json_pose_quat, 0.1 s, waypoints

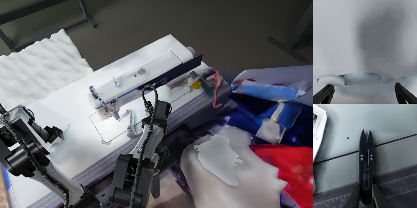R 150 -245 18, 46 -13 -88, -27 -96 0, 21. L 323 166 22, -15 -6 -99, 40 -91 0, 93. Camera -210 -33 862, 45 -30 -84, -58 -81 -2
{"right": {"position": [0.150, -0.245, 0.018], "rotation": [0.032, 0.960, -0.135, 0.245], "gripper": 0.021}, "left": {"position": [0.323, 0.166, 0.022], "rotation": [0.016, 0.975, 0.206, -0.082], "gripper": 0.093}}

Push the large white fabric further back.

{"right": {"position": [0.146, -0.244, 0.060], "rotation": [-0.004, 0.945, -0.174, 0.279], "gripper": 0.015}, "left": {"position": [0.338, 0.168, 0.014], "rotation": [0.013, 0.975, 0.202, -0.088]}}
